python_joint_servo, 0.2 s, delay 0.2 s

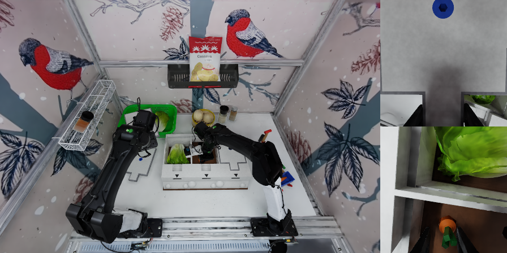R joints 40 124 105 -64 -13 -58, 318 14 89, -5 25 -97, 99 17 -1, 33. L joints -14 77 85 -72 -16 -31, 300 279 268, 47 17 -87, 35 -94 0, 46. Camera -113 78 878, 65 -1 -76, -1 -100 0
right.servo_j([0.704, 2.163, 1.837, -1.115, -0.224, -1.014])
right.gripper.move(0.033)
left.servo_j([-0.246, 1.339, 1.482, -1.264, -0.276, -0.540])
left.gripper.move(0.046)

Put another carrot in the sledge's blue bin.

right.servo_j([0.703, 2.162, 1.844, -1.116, -0.221, -1.018])
left.gripper.move(0.000)
